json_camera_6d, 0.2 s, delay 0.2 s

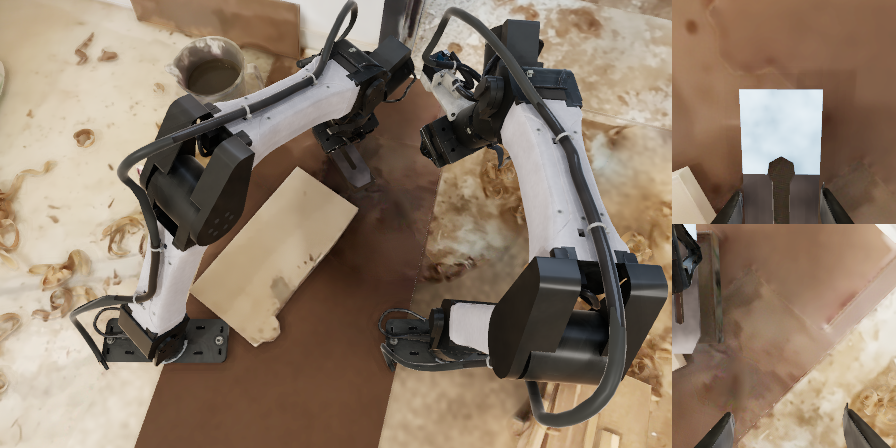R 169 -132 712, -20 -1 98, 87 -47 18, 64. L -1 -158 807, -15 6 99, 87 -47 16, 44. Camera 780, 1 -31 -95
{"right": {"position": [0.169, -0.132, 0.712], "rotation": [-0.455, -0.885, -0.098, 0.868, -0.465, 0.175], "gripper": 0.064}, "left": {"position": [-0.001, -0.158, 0.807], "rotation": [-0.475, -0.880, -0.018, 0.868, -0.471, 0.156], "gripper": 0.044}}

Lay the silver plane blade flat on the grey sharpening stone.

{"right": {"position": [0.169, -0.132, 0.712], "rotation": [-0.455, -0.885, -0.098, 0.867, -0.466, 0.175], "gripper": 0.064}, "left": {"position": [0.007, -0.153, 0.814], "rotation": [-0.466, -0.885, -0.017, 0.872, -0.462, 0.161], "gripper": 0.000}}
